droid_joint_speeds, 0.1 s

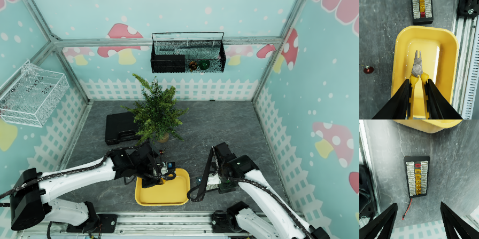R joints 25 52 45 -69 3 -76, 154 -242 117, 22 4 -97, 96 19 22, 77. L joints -55 80 56 -41 11 24, 152 16 120, 6 -47 -88, -99 -13 0, 34. Camera -124 -66 873, 63 0 -78, 0 -100 0

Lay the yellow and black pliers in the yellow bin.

[0.00, 0.00, 0.00, 0.00, 0.00, 0.00, 0.13, -0.04, 0.28, -0.30, 0.58, 0.02, 0.07, 1.00]
